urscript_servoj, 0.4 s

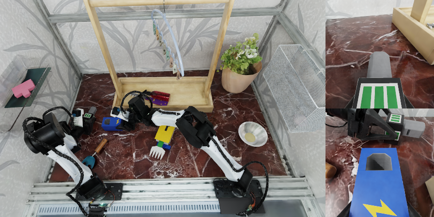R joints 52 143 104 3 -29 -21, 331 252 42, 6 86 -51, 100 -5 3, 54. L joints 38 115 28 58 48 22, 371 426 32, 92 -25 -32, -26 -97 0, 44. Camera -145 2 867, 56 1 -83, -2 -100 -3
servoj([0.9102, 2.5028, 1.8222, 0.0572, -0.5021, -0.3661]) # right
rq_move(106) # right
servoj([0.6550, 2.0061, 0.4947, 1.0145, 0.8451, 0.3762]) # left
rq_move(134) # left

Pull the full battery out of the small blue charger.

servoj([0.9111, 2.5256, 1.8320, 0.0820, -0.5463, -0.3703]) # right
rq_move(220) # right
servoj([0.6578, 2.0288, 0.4931, 1.0523, 0.8600, 0.3726]) # left
rq_move(255) # left
